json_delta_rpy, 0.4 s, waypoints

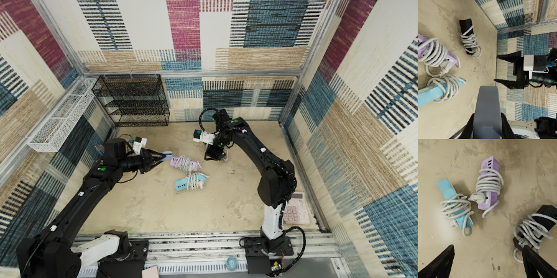R 370 -62 202, 13 48 -86, 96 -27 0, 78. L 301 137 261, 45 -80 -40, 3 -44 90, 24. Camera -113 -55 890, 63 -1 -78, -3 -100 -1

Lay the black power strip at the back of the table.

{"right": {"position": {"x": 51.7, "y": -30.3, "z": -55.6}, "rotation": {"roll": -3.7, "pitch": 2.4, "yaw": -18.3}, "grip": 0.91}, "left": {"position": {"x": 17.7, "y": 56.0, "z": 36.2}, "rotation": {"roll": 10.9, "pitch": -5.1, "yaw": 3.8}, "grip": 0.00}}
